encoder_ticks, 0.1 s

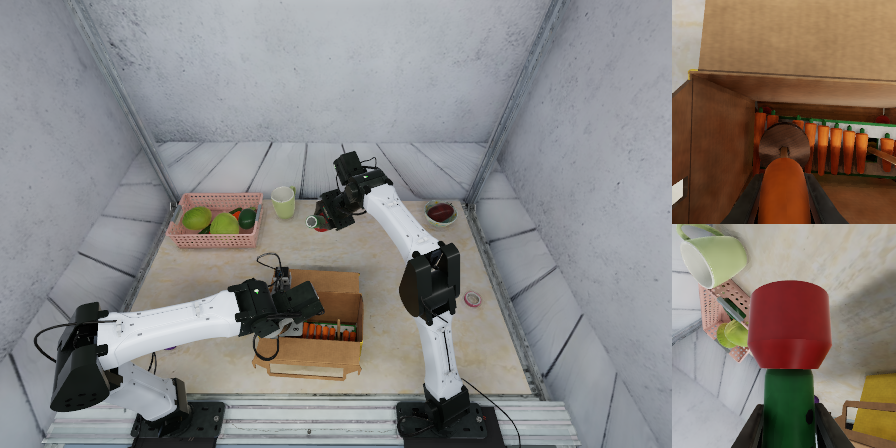R joints 25 123 125 -61 -25 84, 446 -16 224, 24 58 -78, -71 -44 -55, 34. L joints -65 85 68 -61 -24 -63, 185 62 158, 44 0 -90, 0 -100 1, 29. Camera -145 -56 875, 66 0 -75, 0 -100 1
2335,3452,3469,1358,1762,3002,34,1304,3019,2822,1354,1779,1330,29

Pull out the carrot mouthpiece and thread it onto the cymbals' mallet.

2335,3452,3469,1358,1762,3002,29,1305,3016,2819,1359,1781,1330,43
